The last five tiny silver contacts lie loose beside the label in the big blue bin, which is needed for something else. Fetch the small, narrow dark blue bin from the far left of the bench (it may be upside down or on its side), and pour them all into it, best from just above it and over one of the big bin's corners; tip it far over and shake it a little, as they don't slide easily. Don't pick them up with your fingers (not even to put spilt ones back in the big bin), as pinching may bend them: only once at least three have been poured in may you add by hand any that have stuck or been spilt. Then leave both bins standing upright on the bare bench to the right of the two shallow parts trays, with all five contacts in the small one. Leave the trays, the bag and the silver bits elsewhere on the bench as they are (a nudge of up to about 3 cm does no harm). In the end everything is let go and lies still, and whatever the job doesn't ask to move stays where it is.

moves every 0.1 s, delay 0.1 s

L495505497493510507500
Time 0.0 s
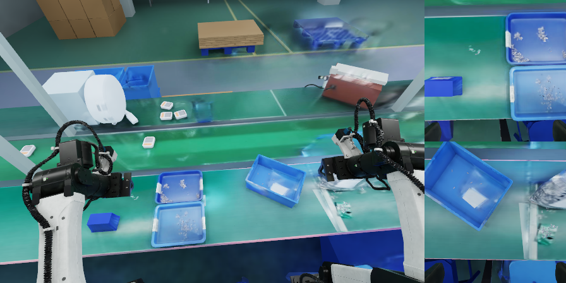C547 R592631338497588547600499508094 L415633329498589546600499505094

L491510494486521514500
L482526492477532519500
L474540488472539521500
L467549490471542524500
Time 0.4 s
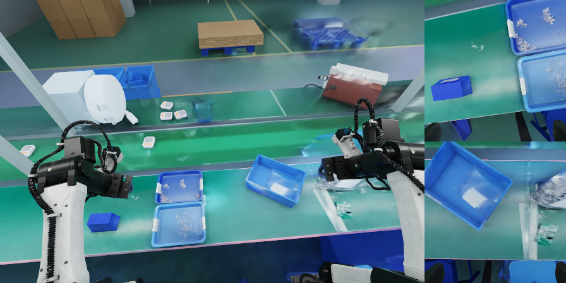C547 R592631338497588547600499508094 L412638330497593535598509485094

L462554493472543525500
L460556494472544525500
L457554497473545525500
L456551498474545525500
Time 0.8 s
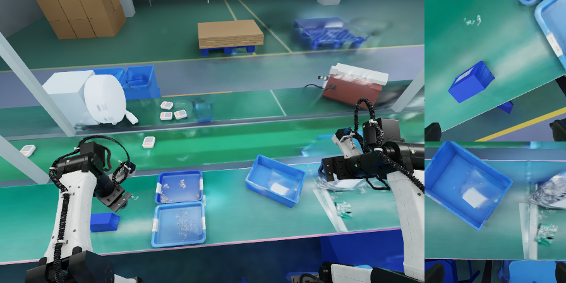C547 R592631338497588547600499508094 L403655328487598511580518443094

L456549498473545526500
L459546499473545526500
L463543500472545525500
L470533499474540522500
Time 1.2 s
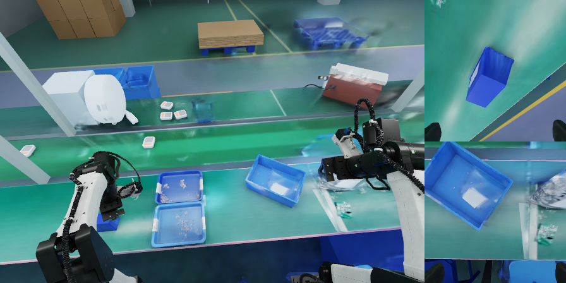C547 R592631338497588547600499508094 L392672328467594497544513411094

L476525499477535520500
L484514498481526516500
L489507496485520512500
L493500500493511507500
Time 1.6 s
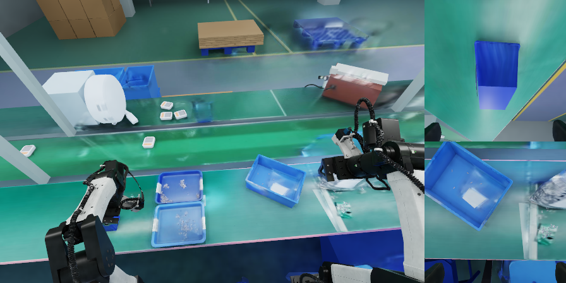C547 R592631338497588547600499508094 L387681328451587494512500401094

L496496502499504503500
L497495501
L498495498
L499495497
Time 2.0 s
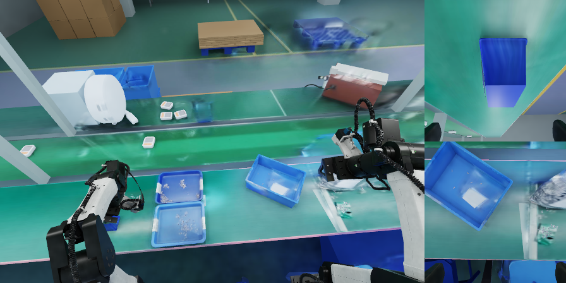C547 R592631338497588547600499508094 L386681330449586496507500400094

L499495497
L499495496
L499496496
L499495496
L499495496
L499496496
L499495496
L499495496
L499496496
L499495496
L496504491496500502500
L494513485494500503500
L493521484493500502500
L493525485492501502500
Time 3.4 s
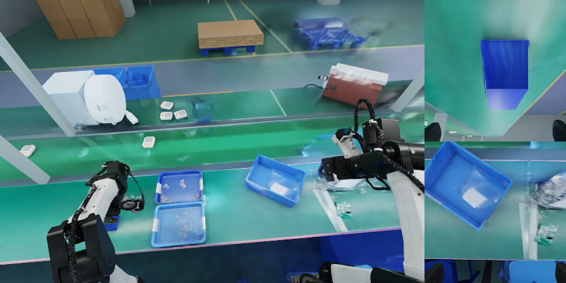C547 R592631338497588547600499508094 L386683330448586496507500400094

L489523489494501502500
L488525490494501502500
L488524490495500501500
L488522492495500501500
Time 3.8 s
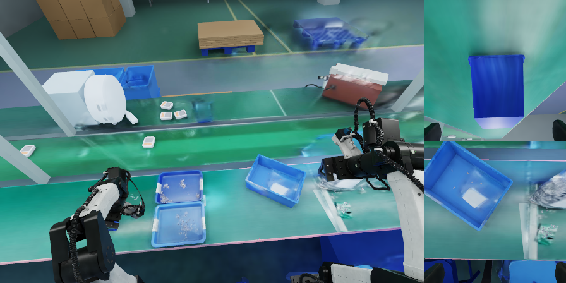C547 R592631338497588547600499508094 L385690328449586495506498400094

L488521492496500501500
L489521491496501501500
L490521490495501500500
L491520490495501500500
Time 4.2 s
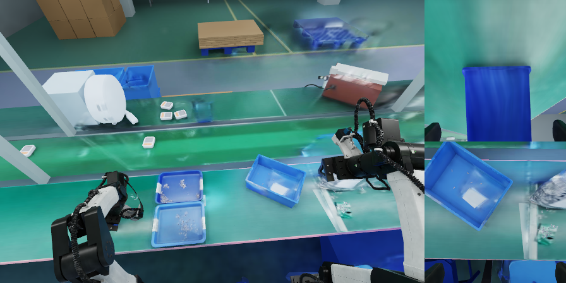C547 R592631338497588547600499508094 L382696327448585495506498400094

L493510497498500500500
L496501502502499500500
L498498502
hold
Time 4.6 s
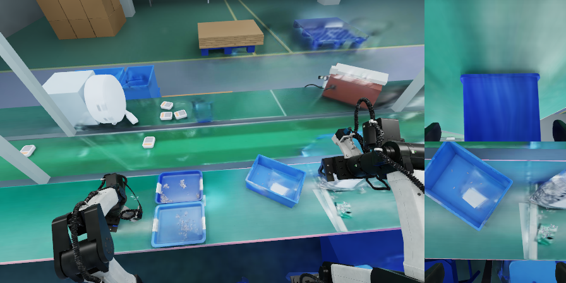C547 R592631338497588547600499508094 L380698328448585496506499400094

L500499498
L500499497
L500499497
L500499497
L500499497
L500499497
L500499497
L500499497
L500498497
L500499497
L500498497
L500498497
L500498497
L500499497
L500499497
L500499498
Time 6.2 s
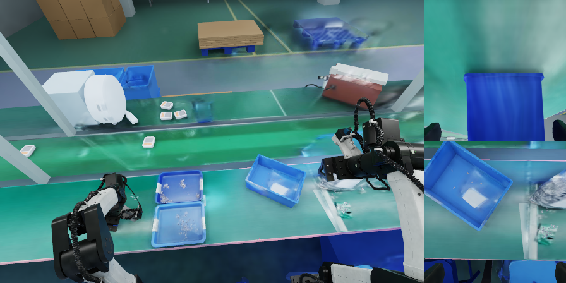C547 R592631338497588547600499508094 L380698328448585496507500400094

L500499498
L500498498
L500499498499500500495
L500499498499500500495
L500499498499500500490
L500499498499500500490
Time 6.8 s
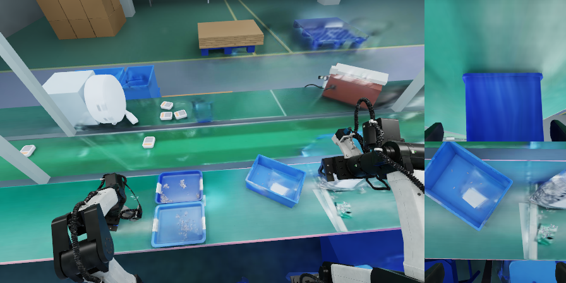C547 R592631338497588547600499508094 L379698328448585496507500400088

L500499498499500500490
L500498499499500500490
L500499499499500500490
L500498500499500500490
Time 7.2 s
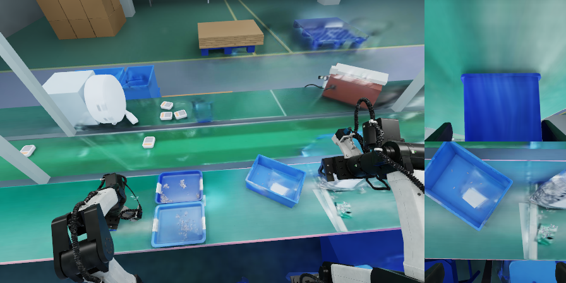C547 R592631338497588547600499508094 L380698328448585496507499400073

L500499500500500500490
L500499500500500500490
L500500499500500500490
L500500500500500500490
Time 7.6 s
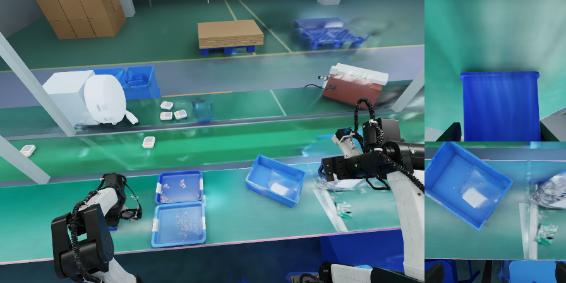C547 R592631338497588547600499508094 L380698328448585495507498400059

L500500501500500501490
L500500501500500501490
L500500501500500501495
L500500501500500501495
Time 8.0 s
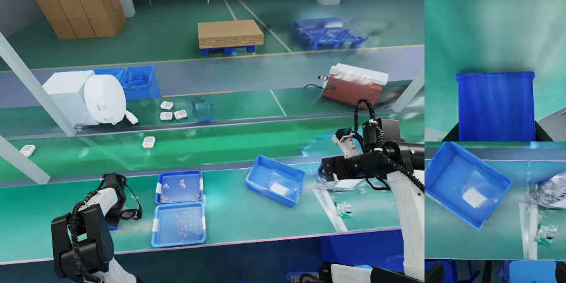C547 R592631338497588547600499508094 L380698327448585495507498400053

L504482495501496495495
L508464488502492490505
L513452488512483479500
L517447489521476470500
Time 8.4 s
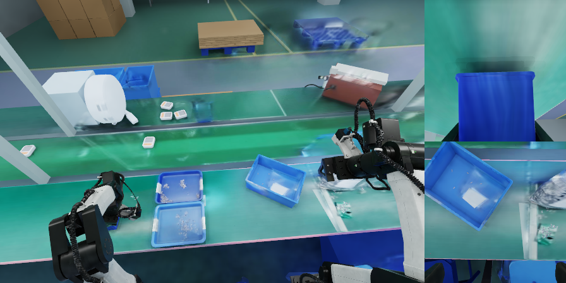C547 R592631338497588547600499508094 L380693327454588494511499401053

L521455490526472464500
L525466493528472460500
L531481492528472458500
L533487494530473457500
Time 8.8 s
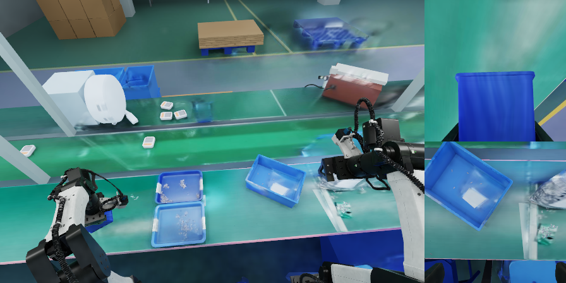C547 R592631338497588547600499508094 L380680323481598509541516410053

L529487500534474460500
L526488505537475462500
L522487508539477464500
L516484512541478467500
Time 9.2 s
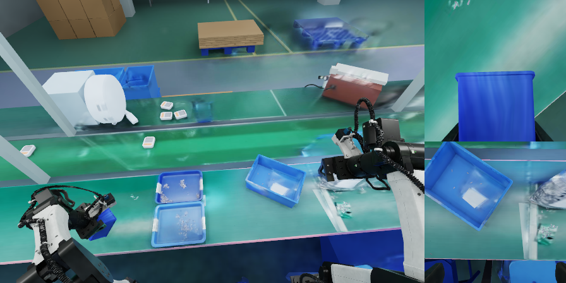C547 R592631338497588547600499508094 L385678318511593535573516434053

L512484513543479470500
L510484512544480472500
L508489509544482475500
L505491507544484477500
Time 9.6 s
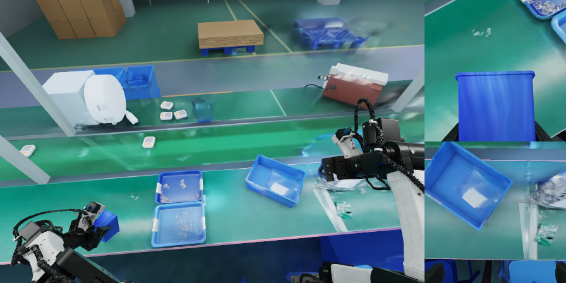C547 R592631338497588547600499508094 L388680316522571567592508462053

L504502505539487481500
L504511504534490484500
L504514504524496490500
L503514504516499495500
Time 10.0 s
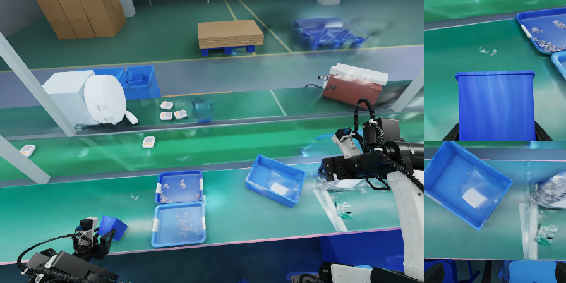C547 R592631338497588547600499508094 L391687314521545587598494480053

L496503506509501504500
L494504504502501508500
L496503502501501506500
L498502502501501504500
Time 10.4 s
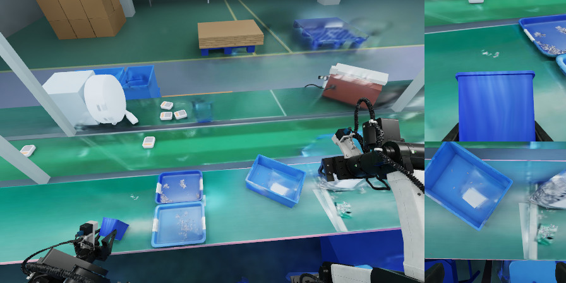C547 R592631338497588547600499508094 L389689314520539590598496480053

L499502502501501503500
L500502502501501503500
L500502502501501503500
L500502501
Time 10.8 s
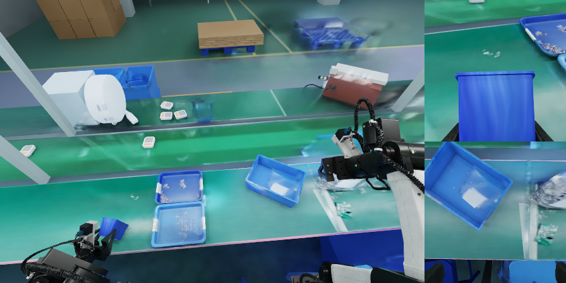C547 R592631338497588547600499508094 L389689314519539590598497480053

L500502501
L501502502
L501502502
L501502501
L501502501
L501502501
L501502501
L501502502501501502540
L501502502501501502540
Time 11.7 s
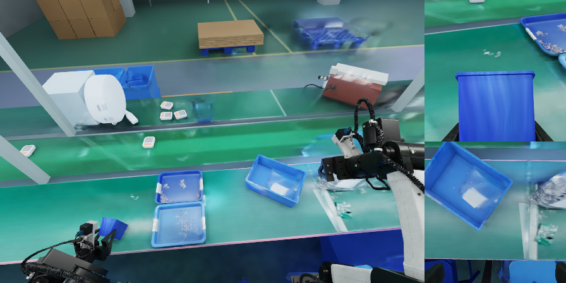C547 R592631338497588547600499508094 L389689314519540590598497481062

L501501502501501502523
L501501502
L501500502
L501500502
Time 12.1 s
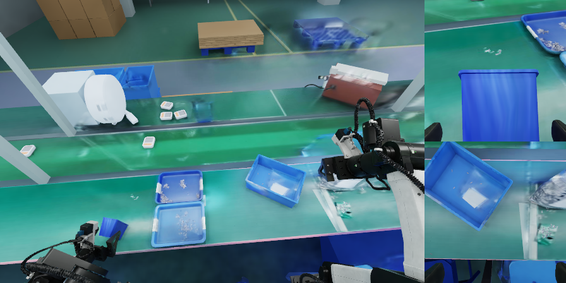C547 R592631338497588547600499508094 L389690314519541589598497481093

L499493487502502502500
L496487472502503502500
L498480468488502501500
L511477472474502498500
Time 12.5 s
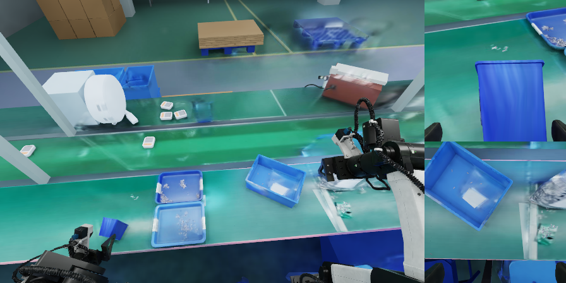C547 R592631338497588547600499508094 L384688309515543589599501483093

L519478487465501499500
L516479496462498501500
L512486503461495501500
L508492505460491501500
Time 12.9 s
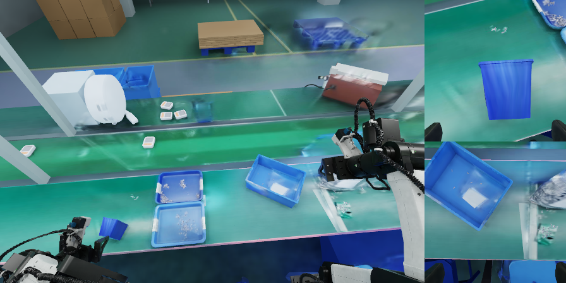C547 R592631338497588547600499508094 L385678307512568572598504479093

L505497506458490502500
L503499507457490503500
L501499507458490504500
L501501506458491505500
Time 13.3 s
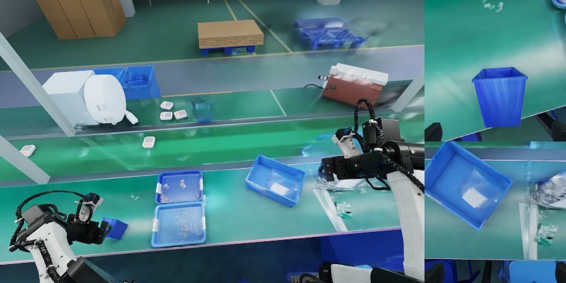C547 R592631338497588547600499508094 L388673314508591541598502478093

L502500502463493506500
L502498500468494507500
L501500495475495506500
L500501493480496504500
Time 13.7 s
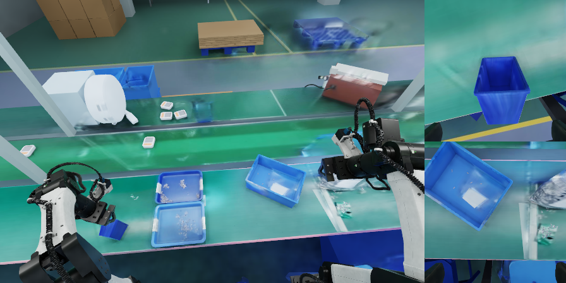C547 R592631338497588547600499508094 L389672320502600510598500479093

L502503493489498501500
L503504496496499499500
L504504497
L504504498
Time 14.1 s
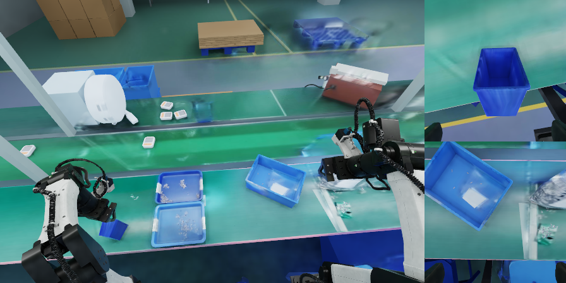C547 R592631338497588547600499508094 L389671320500600501598500481093

L504504498
L503504498
L503504498
L503504498
L503504498
L503504498
L503504498
L503504498
L502504498
L502503499
hold
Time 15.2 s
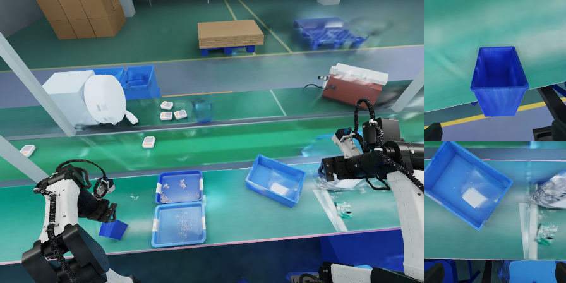C547 R592631338497588547600499508094 L389672319501600500598499481093

hold
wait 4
L499510503500498501500
L499520506500496501500
L499525507500496502500
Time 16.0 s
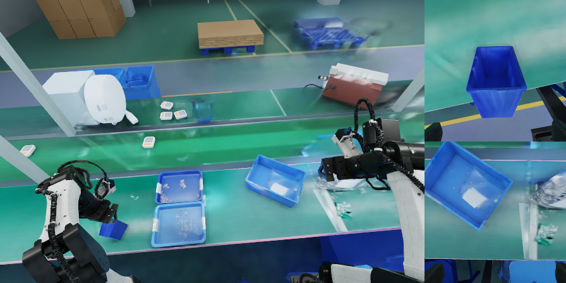C547 R592631338497588547600499508094 L390674319502600498598498482093

L497525509501497502500
L495524509502498502500
L494523509502498502500
L494523508
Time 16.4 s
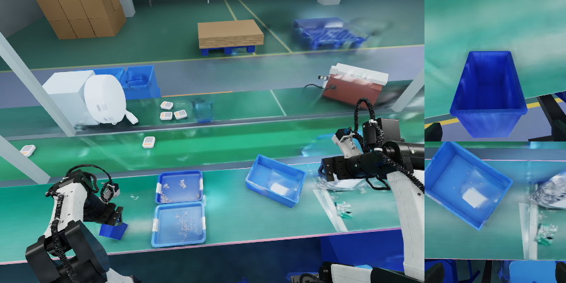C547 R592631338497588547600499508094 L392681319502600497599497484093

L494523508
L494523507
L495522507
L495520507
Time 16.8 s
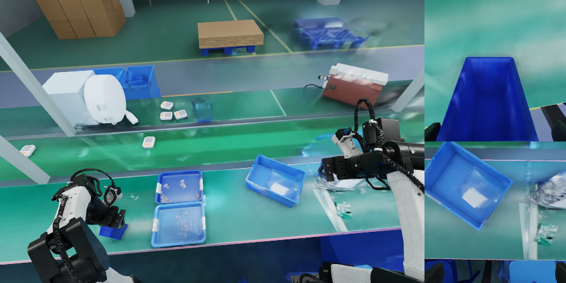C547 R592631338497588547600499508094 L392687319502600497599498485093

L495518506501501501500
L495508506
L494499506502502501500
L494496505502502501500
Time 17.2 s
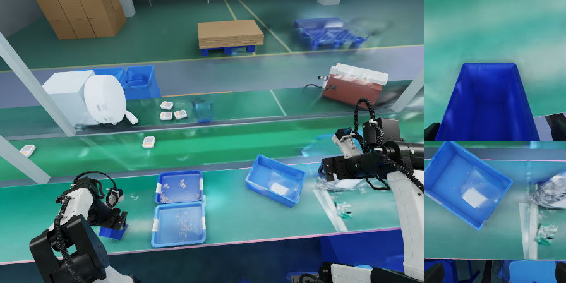C547 R592631338497588547600499508094 L392691319502600497599497485093

L495497505502502501500
L495497505502502501500
L495496505502502501500
L495497505502502501500
L495497505502502501500
L495497505502502501500
L495496505502502502500
L495497505502502502500
L495497505502502501500
L495497505502502501500
L496496506502502501500
L495496506502502501500
L495497505502502502495
L495497505502502502495
L495497505502502501490
L495497506502502501490
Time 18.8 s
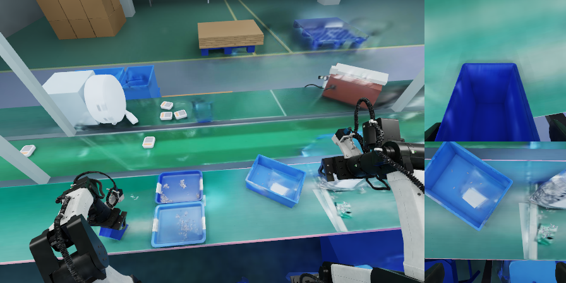C547 R592631338497588547600499508094 L392691319502600497599497485087

L495497506502502501490
L495496506502502502490
L495497505502502502490
L495497505502502501490
